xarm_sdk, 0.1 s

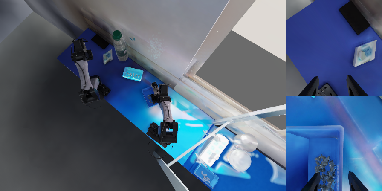R 197 -100 44, 10 45 -89, 85 -50 -15, 49. L 113 461 182, 29 38 -88, 79 -62 -1, 49. Camera -108 -222 1348, 19 14 -97, 60 -80 0
right.set_servo_cartesian([197.0, -99.8, 43.9, -170.2, -25.8, 55.3])
right.set_gripper_position(457)
left.set_servo_cartesian([112.7, 460.9, 182.4, -179.3, -28.7, 51.5])
left.set_gripper_position(452)

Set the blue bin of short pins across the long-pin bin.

right.set_servo_cartesian([210.1, -95.2, 36.0, -171.9, -26.8, 53.5])
right.set_gripper_position(421)
left.set_servo_cartesian([112.6, 461.0, 182.4, -179.3, -28.6, 51.6])
left.set_gripper_position(457)
